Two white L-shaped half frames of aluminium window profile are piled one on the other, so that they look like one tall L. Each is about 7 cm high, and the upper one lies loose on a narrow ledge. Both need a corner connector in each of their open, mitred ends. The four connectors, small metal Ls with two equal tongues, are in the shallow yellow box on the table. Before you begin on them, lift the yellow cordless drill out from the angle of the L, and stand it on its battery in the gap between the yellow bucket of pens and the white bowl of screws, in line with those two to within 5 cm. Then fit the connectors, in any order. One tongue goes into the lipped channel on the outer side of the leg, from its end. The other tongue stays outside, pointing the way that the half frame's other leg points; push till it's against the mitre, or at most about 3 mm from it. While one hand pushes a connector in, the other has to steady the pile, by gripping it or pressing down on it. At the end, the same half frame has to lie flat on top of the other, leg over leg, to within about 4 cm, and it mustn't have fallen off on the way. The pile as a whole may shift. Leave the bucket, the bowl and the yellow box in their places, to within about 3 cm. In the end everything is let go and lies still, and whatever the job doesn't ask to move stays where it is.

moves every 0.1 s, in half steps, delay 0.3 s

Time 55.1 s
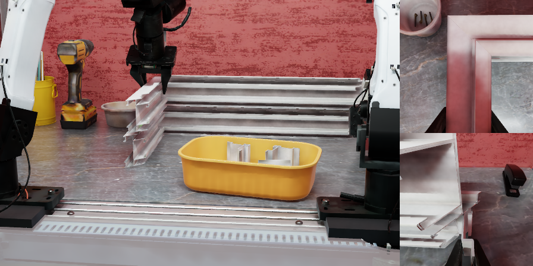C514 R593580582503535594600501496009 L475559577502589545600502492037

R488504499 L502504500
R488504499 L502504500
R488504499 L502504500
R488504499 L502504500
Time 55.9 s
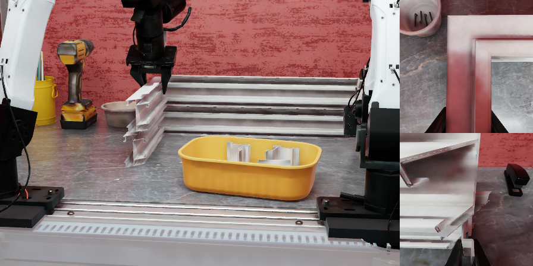C514 R591580583506536593600501494009 L475559577502589545600502492037

R492504500 L502504500
R492504500 L502504500
R492504500 L502504500
R492502500 L502504500
R492502500 L502504500
R492502500 L502504500
R492502500 L502504500
R492502500 L502504500
R494502501 L502504500
R494502501 L502504500
R494502501 L502504500
R494502501 L502504500
R494502501 L502504500
R496502499 L502504500
R498500500500500500492 L502504500
R498500500500500500514 L502504500
R498500500500500500514 L502504500
R500500500500500500511 L502504500
R513502499 L502504500
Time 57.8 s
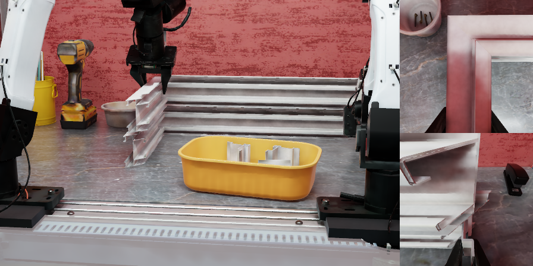C514 R591580582506535593600501493010 L475559577502589545600502492037

R515502499 L502504500
R513502499 L502504500
R512496486 L502504500
R511490472 L502504500
R510476449 L502504500
R509458430 L502504500
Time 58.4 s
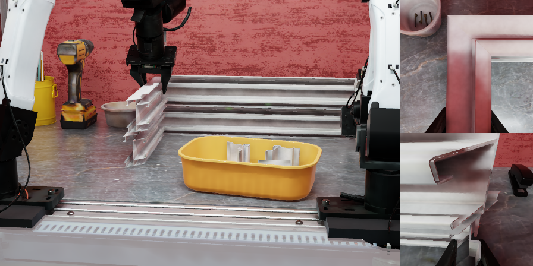C514 R589580582503535594600501496022 L475559577502589545600502492037

R509422430500504498513 L502504500
R515396436500506498513 L502504500
R528422461499512498507 L502504500
R533472475493514496500 L502504500
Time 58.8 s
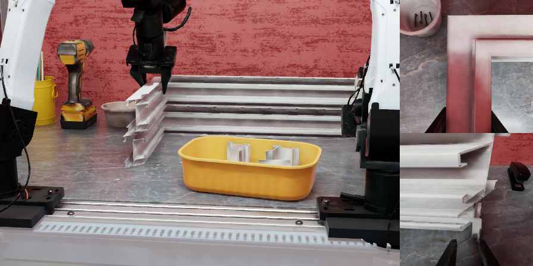C514 R587576574501535594600502498025 L475559577502589545600502492037

R539530483482518498500 L502506500
R541544485480518499500 L502504500
R542534488484518496500 L502504500
R542526489488518497500 L502504500
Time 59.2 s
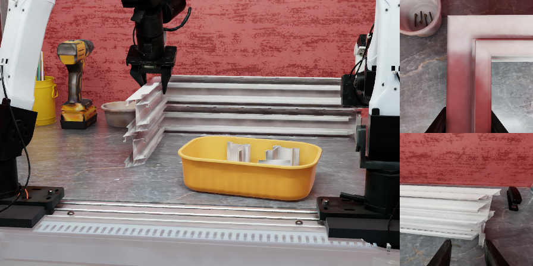C514 R584559570497528596600502503035 L475559577502589545600502492037

R535520492491516496500 L502504500
R526514494495512497500 L502504500
R515506497497508497500 L502504500
R511502498 L502504500
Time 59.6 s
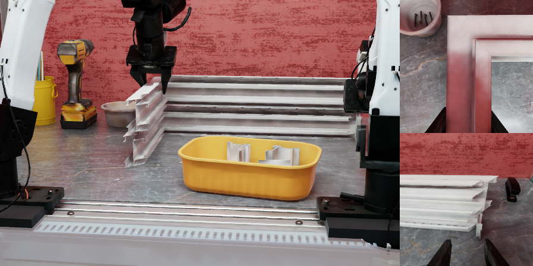C514 R586563568499533594600503500035 L475559577502589545600502492037

R504498501 L502504500
R502496500 L502504500
R500496502 L502504500
R498496501 L502504500
